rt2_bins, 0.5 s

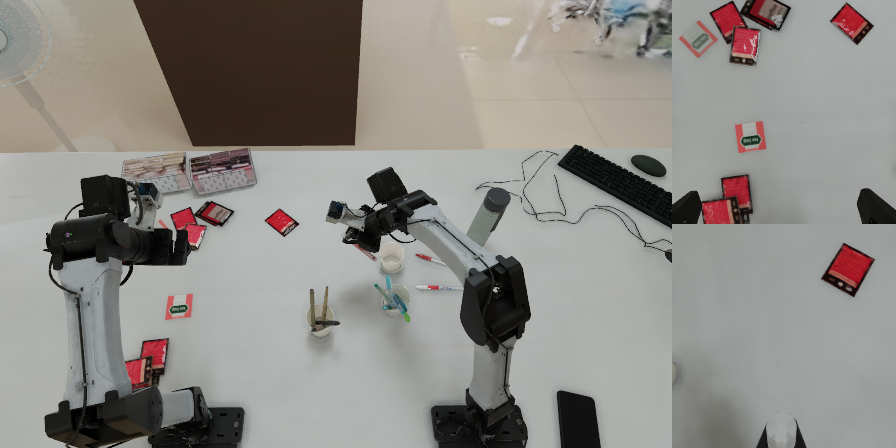R 392 -27 160, 15 60 -78, 98 -19 4, 8. L 276 347 307, 46 -2 -89, -2 -100 1, 95. Camera -128 7 976, 57 -1 -82, -1 -100 0

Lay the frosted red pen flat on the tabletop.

0 122 153 92 86 139 126 253 128 128 128 128 128 128 0
